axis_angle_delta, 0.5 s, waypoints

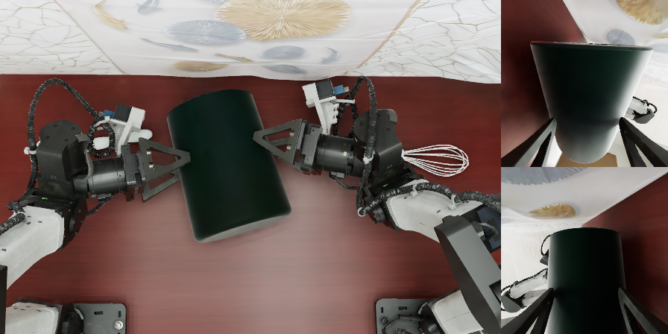R 292 -32 97, 25 94 -25, 2 -26 -97, 85. L 253 112 97, 17 -95 -26, 15 -23 96, 85. Camera 108 -1 954, 16 0 -99, -2 -100 0

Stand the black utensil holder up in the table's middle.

right position: 0.1 0.4 0.1; rotation: -0.18 -0.97 -0.18 0.2; gripper: 8.4
left position: 0.6 -0.2 0.1; rotation: 0.35 -0.75 0.55 2.5; gripper: 8.5
